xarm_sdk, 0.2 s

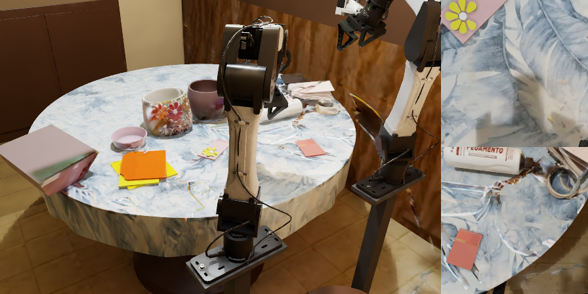R 273 -338 306, 44 3 -90, 1 -100 -3, 92. L 258 23 170, 31 -3 -95, -22 -98 -4, 92. Camera -490 607 638, 73 -46 -51, -54 -84 0
right.set_servo_cartesian([273.3, -338.2, 305.6, -178.3, -25.9, -0.2])
right.set_gripper_position(850)
left.set_servo_cartesian([258.0, 23.4, 169.7, -177.6, -18.0, -13.3])
left.set_gripper_position(850)

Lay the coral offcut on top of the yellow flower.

right.set_servo_cartesian([273.4, -338.3, 305.7, -178.3, -25.9, -0.2])
left.set_servo_cartesian([262.9, -18.8, 160.2, -178.6, -18.9, -13.1])
